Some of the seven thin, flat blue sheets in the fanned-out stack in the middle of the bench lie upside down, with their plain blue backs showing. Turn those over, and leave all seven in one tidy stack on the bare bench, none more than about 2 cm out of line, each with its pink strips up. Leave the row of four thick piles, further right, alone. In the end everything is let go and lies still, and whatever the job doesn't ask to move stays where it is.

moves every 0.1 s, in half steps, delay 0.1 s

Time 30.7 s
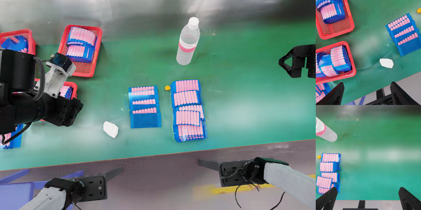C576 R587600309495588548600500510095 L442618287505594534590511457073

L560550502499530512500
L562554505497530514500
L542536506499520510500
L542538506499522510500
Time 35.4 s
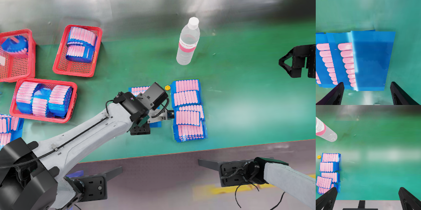C576 R587600309495588548600500510095 L484669284497599511505511401073

L505536494
L500534496
L500532496
L500528496
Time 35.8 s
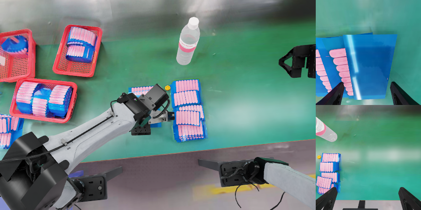C576 R587600309495588548600500510095 L485672284497599510503510401073

L500526498
L498526496498500498495
L498526496498500498495
L499526494496500498491
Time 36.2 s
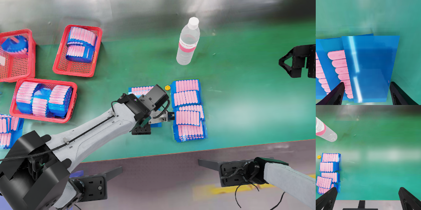C576 R587600309495588548600500510095 L485673285497599512503512401069

L499526492494500497491
R482506498507488509495 L497526490494500499491
R464512496514474516495 L496524485492500499491
R443516492520464524491 L494514483492500499491
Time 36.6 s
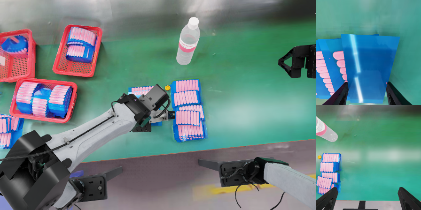C576 R585603309491587548599503513090 L485673286497599514503514401058

R430510493527458527491 L494502481490500499491
R420506496531454529493 L494480477490500499495
R416508497531452529500 L496456477492500499495
R410508498531450529500 L498438480492500483495
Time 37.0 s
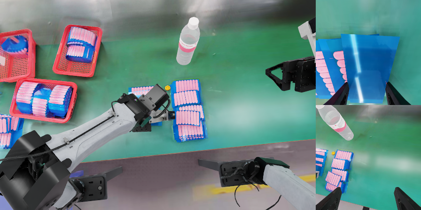C576 R576607306471580552594514531081 L485672285496599511503511401058

R405510500533450530500 L503422488498500464506
R400510497533450532500 L504418496499500450500
R394508495535450532500 L502428500498502443500
R422494498528462523500 L506458499496502457500
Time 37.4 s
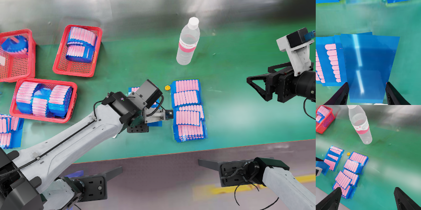C576 R563613304450569552583522551081 L484661284514598511506510401058

R422494498530464523500 L514464499496506457500
R420496498530464525500 L520460502499506452500
R430502493524468523500 L514462503500504458500
R426498492524468525500 L515452510503502454500
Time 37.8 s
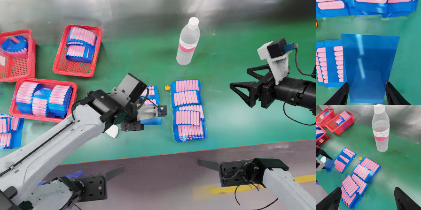C576 R554616303437560549573523565081 L485658284529595508506506400058

R420496494527466527500 L521448510503504448500
R429496490522470522500 L517458508503504456500
R425496490524468525500 L517456510505504452500
R420492494527466527500 L523450510505506448500
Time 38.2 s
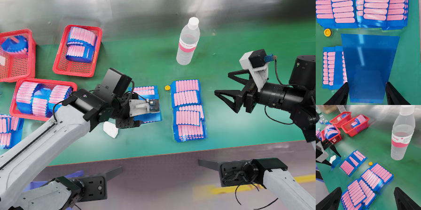C576 R543620302424548544559523577081 L486652286547588507508504400058

R433496491522470524500 L519458508505506454500
R429496490522468524500 L521452512505506450500
R422494492525466529500 L525448513506506446500
R433496491522470522500 L519454510507504454500
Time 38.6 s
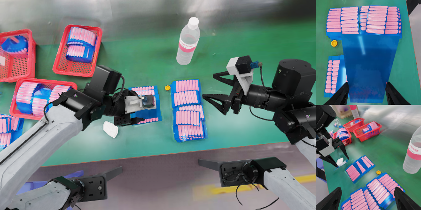C576 R534623300415539536547522586081 L487650288561579507508502400058

R431496489524468525500 L521450512507504448500
R427488490529466529500 L523446512508506443500
R413496485529458533500 L522444516507504436500
R411498483531456533500 L524442519507504432500
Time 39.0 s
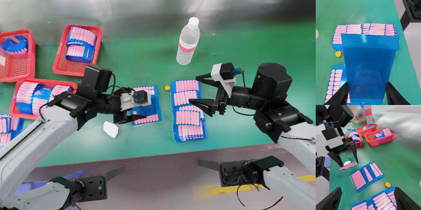C576 R523627299407528524530520593081 L489646290576565507508501400058

R415484483534456536500 L526444517507506432500
R423474482538458538500 L527448515507506434500
R446468482533468532500 L521456512505506448500
R456466481527474527500 L517456510505506450500
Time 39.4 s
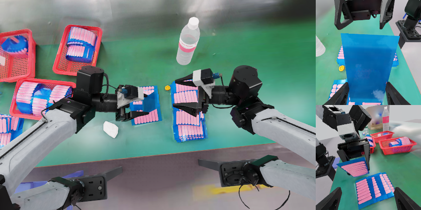C576 R510632298401513507509515598081 L491643292590542507508499400058

R462466482524478523500 L515454510507504454500
R461476484520480518500 L511462507507504456500
R467482490515484514500 L508464505508504465500
R473478493513490509500 L506462505510504467500
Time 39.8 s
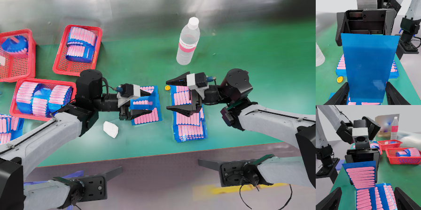C576 R504631296400504497498507600081 L494642293597524506508495400058

R475478493509492507500 L504462502509504469500
R475486493506494505500 L502466500509504471500
R474492497504496504500 L500470498507502473500
R476496499 L500468496509502473500
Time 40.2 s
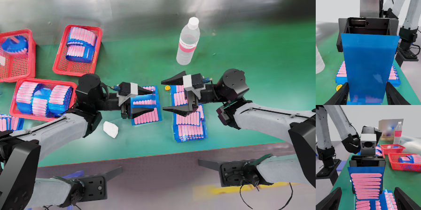C576 R502629295400502494494503600081 L496640294599513506507495400058

R478496502 L501468494509502475500
R483492504 L499470492510504481500
R487494505 L497470492509502487500
R491494505 L495472489509502491500
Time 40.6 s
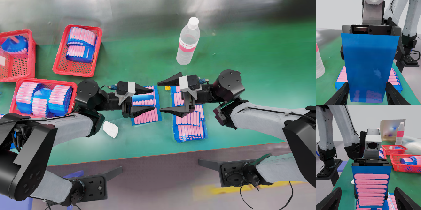C576 R499629294400501493493503600081 L496639295600504507507495400058

R491496505 L495482489507502495500
R491496505 L493486489507502495500
R492496503 L493490489504502496500
R492496503 L493490489
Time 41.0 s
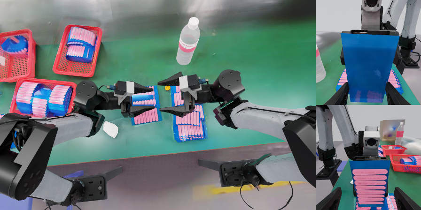C576 R499629294400501493493502600081 L496637295600502507507497400058

R492496503 L495494489
R492496503 L495494489
R492496503 L495494491
R494496503 L493494491
R498496504 L493494491
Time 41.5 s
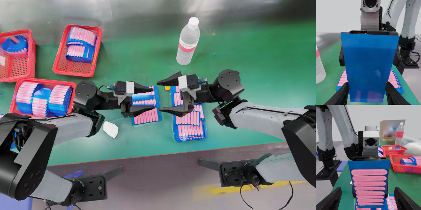C576 R499629294400501493493502600081 L496637295600502506507497400058

L495494491
L495494489
L495494491
L495494491
L495494491
L495494491
L493494491
L495494491
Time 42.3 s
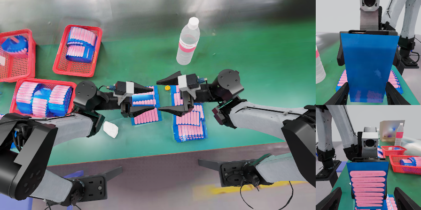C576 R498629295400500493493502600081 L496637295600502506506497400058

L497494494
L498494496
L498494496
L496494496
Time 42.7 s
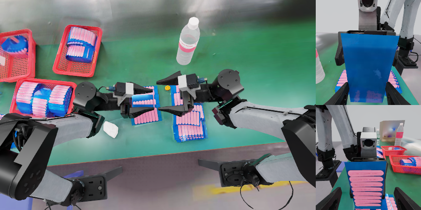C576 R498629295400500493493502600081 L496637294600502506506497400058

L496494496
R492500499 L496494496
R486500497 L498494498
R482500496 L498494498
R481502494 L498494498
R482504496 L498494498
R480504496 L498494498
